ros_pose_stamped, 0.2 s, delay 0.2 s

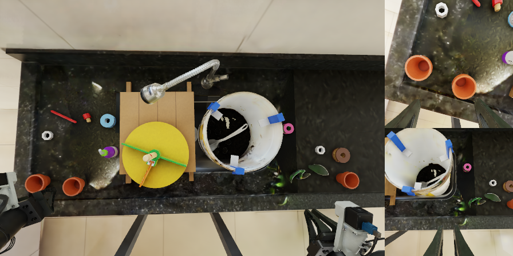R 287 -322 260, 57 -1 -82, -1 -100 1, 16. L 314 392 129, 33 7 -94, 31 -95 4, 76. Camera 459 -10 692, 8 -7 -99, -1 -100 6
right_pose: {position: {x: 0.2871, y: -0.3224, z: 0.2604}, orientation: {x: 0.954, y: -0.002, z: 0.298, w: 0.005}}
right_gripper: {position: 0.0164}
left_pose: {position: {x: 0.3144, y: 0.3919, z: 0.1294}, orientation: {x: -0.972, y: -0.158, z: -0.173, w: 0.008}}
left_gripper: {position: 0.0765}

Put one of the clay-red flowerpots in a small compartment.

right_pose: {position: {x: 0.2870, y: -0.3223, z: 0.2605}, orientation: {x: 0.955, y: -0.002, z: 0.298, w: 0.005}}
right_gripper: {position: 0.0166}
left_pose: {position: {x: 0.3168, y: 0.4493, z: 0.1224}, orientation: {x: -0.968, y: -0.201, z: -0.148, w: 0.029}}
left_gripper: {position: 0.0771}
